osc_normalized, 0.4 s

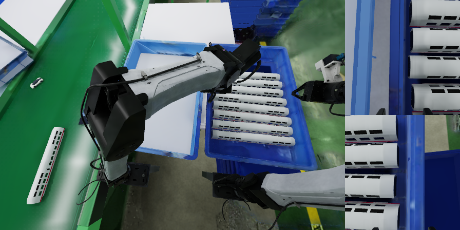R 357 -432 91, 47 7 -88, -1 -100 -8, 44. L 364 -100 95, 46 -7 -88, -1 -100 7, 34. Camera 52 4 536, 36 10 -93, 11 -99 -6

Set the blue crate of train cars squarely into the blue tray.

[0.002, -0.001, -0.084, 0.000, 0.000, 0.000, 0.05, 0.002, 0.002, -0.082, 0.000, 0.000, 0.000, 0.28]
